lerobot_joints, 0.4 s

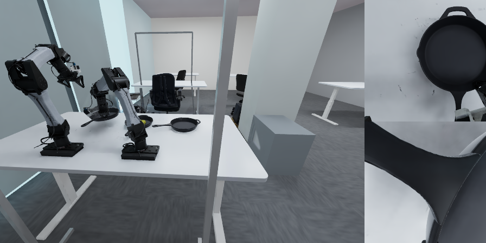R joints 54 113 87 -42 6 -70, 281 131 97, 29 24 -93, 79 49 37, 4. L joints 14 76 98 -83 7 12, 275 279 328, 49 0 -87, 0 -100 0, 94. Camera -650 -505 487, 92 6 -40, 7 -100 0
{"right_j1.pos": 54.3, "right_j2.pos": 113.1, "right_j3.pos": 86.6, "right_j4.pos": -42.4, "right_j5.pos": 5.7, "right_j6.pos": -69.7, "right_grip.pos": 5, "left_j1.pos": 14.2, "left_j2.pos": 76.5, "left_j3.pos": 98.5, "left_j4.pos": -83.4, "left_j5.pos": 7.0, "left_j6.pos": 12.0, "left_grip.pos": 100}

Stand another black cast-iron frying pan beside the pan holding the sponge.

{"right_j1.pos": 54.7, "right_j2.pos": 116.9, "right_j3.pos": 82.5, "right_j4.pos": -33.2, "right_j5.pos": 9.7, "right_j6.pos": -69.6, "right_grip.pos": 0, "left_j1.pos": 14.2, "left_j2.pos": 76.5, "left_j3.pos": 98.5, "left_j4.pos": -83.4, "left_j5.pos": 7.0, "left_j6.pos": 12.0, "left_grip.pos": 100}
